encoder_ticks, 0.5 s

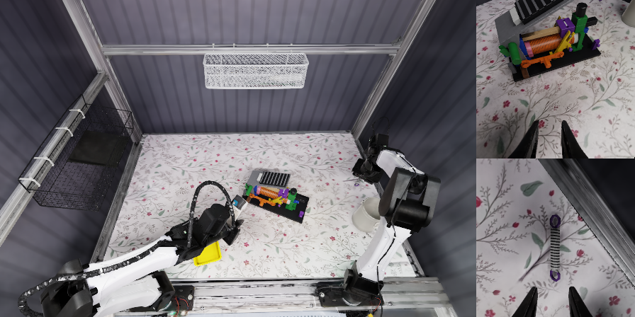R joints -21 115 85 -41 6 17, 421 -477 64, 27 -21 -94, -63 -78 0, 35. L joints -53 60 32 -10 -6 -4, 208 55 135, 55 -57 -61, -72 -70 0, 24. Camera -123 62 872, 63 -1 -78, -2 -100 0
1814,3352,3021,1576,2117,2241,35,1443,2728,2413,1938,1984,1997,24

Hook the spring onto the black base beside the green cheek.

1806,3410,3080,1533,2097,2234,34,1443,2728,2413,1938,1984,1997,24
